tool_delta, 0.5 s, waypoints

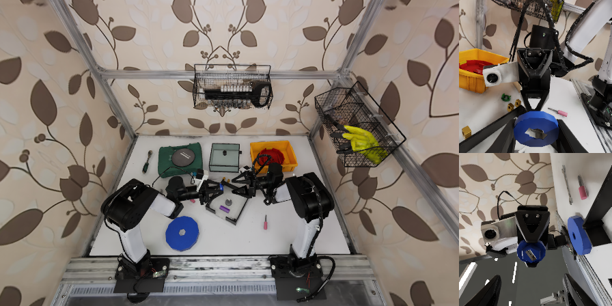R 24 735 410, -99 0 -15, 4 96 -28, 67. L -41 733 397, 99 0 16, 15 -28 -95, 41. Camera 885, 0 78 63, 100 0 0

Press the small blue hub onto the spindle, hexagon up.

R497498499500499500501 L501499501500500500489
